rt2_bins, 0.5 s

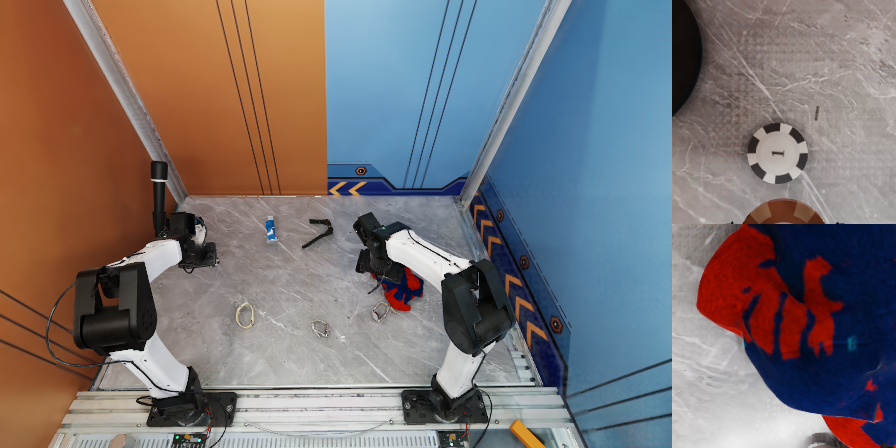R 332 -173 97, 24 -11 -96, -32 -95 3, 86. L 404 366 72, 47 6 -88, 15 -99 1, 38. Camera -133 -31 855, 66 -1 -75, -1 -100 1

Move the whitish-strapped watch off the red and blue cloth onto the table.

0 83 131 126 130 132 96 33 128 128 128 128 128 128 185
